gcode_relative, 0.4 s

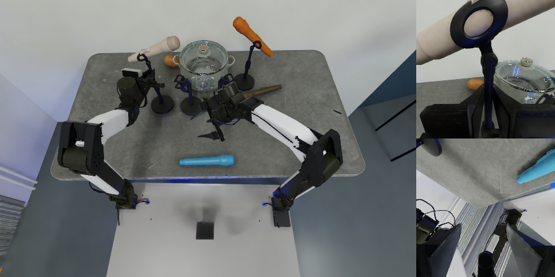R 233 32 204, -7 81 -59, -81 -39 -44, 64. L 482 223 234, 97 -22 -12, -22 -97 6, 10. Camera -175 -23 888, 47 1 -88, 1 -100 -1

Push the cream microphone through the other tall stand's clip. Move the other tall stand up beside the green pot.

T1 G91 G1 X-14.3 Y-18.9 Z-27.1 A-7.5 B4.1 C-6.7 S64.5
T2 G91 G1 X47.8 Y5.2 Z5.0 A0.2 B-0.5 C7.7 S0.0
